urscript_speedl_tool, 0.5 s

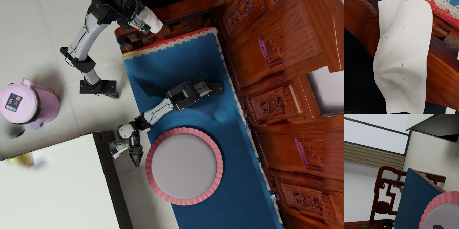R -177 1104 -192, 8 9 -99, -27 96 7, 54. L -157 985 480, 34 88 33, -60 47 -65, 86. Camera 1319, 0 100 4, 100 0 0

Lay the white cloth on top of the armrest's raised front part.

speedl(in_tool([0.000, 0.000, 0.000, 0.00, 0.00, 0.00]), a=5) # right
rq_move(105) # right
speedl(in_tool([-0.003, 0.055, -0.059, 0.03, 0.00, 0.00]), a=5) # left
rq_move(16) # left
